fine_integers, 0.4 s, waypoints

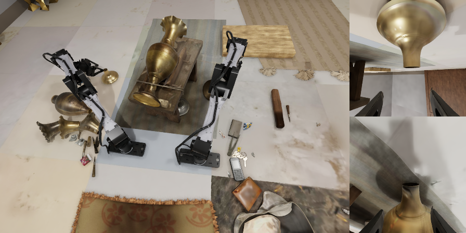R 450 -269 81, -5 22 -97, -68 -72 -13, 61. L 450 491 123, 63 -46 -63, 60 80 2, 62. Camera -247 -184 855, 48 16 -86, 17 -98 -8
44980,-26915,8129,-27481,10698,1875,6112,45016,49141,12290,7267,21507,-3269,6193

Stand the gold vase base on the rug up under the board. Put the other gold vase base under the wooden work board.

45015,-27112,8129,-27549,10696,1914,6220,44773,50520,10690,6894,21686,-3355,6224
